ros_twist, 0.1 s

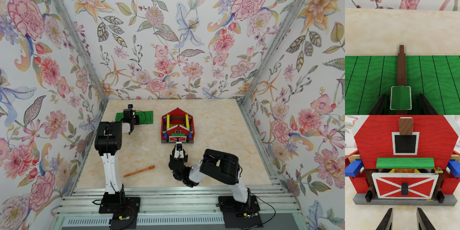R 297 1 67, 99 1 -14, 1 -100 -1, 29. L 570 323 21, 81 6 -58, 7 -100 0, 39. Camera -130 47 872, 65 -2 -76, -1 -100 1

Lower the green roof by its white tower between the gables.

right_twist: {linear: {x: -0.018, y: 0.000, z: 0.016}, angular: {x: 0.00, y: 0.00, z: 0.00}}
right_gripper: {position: 0.030}
left_twist: {linear: {x: 0.000, y: -0.002, z: -0.003}, angular: {x: 0.00, y: -0.03, z: 0.00}}
left_gripper: {position: 0.039}
